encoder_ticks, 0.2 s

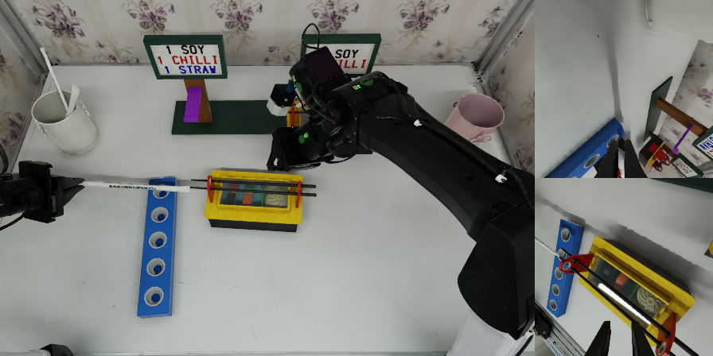R joints 29 112 96 -54 -22 12, 357 -26 148, 10 50 -86, 39 -82 -43, 17. L joints 25 89 50 -23 35 -63, 349 360 93, 60 -36 -72, 75 -7 66, 4. Camera 8 -9 717, 49 0 -87, 0 -100 0
2377,3319,3143,1431,1793,2189,17,2332,3057,2612,1789,2448,1334,4

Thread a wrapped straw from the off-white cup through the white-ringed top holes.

2377,3319,3143,1431,1793,2189,17,2327,3071,2589,1893,2515,1313,0
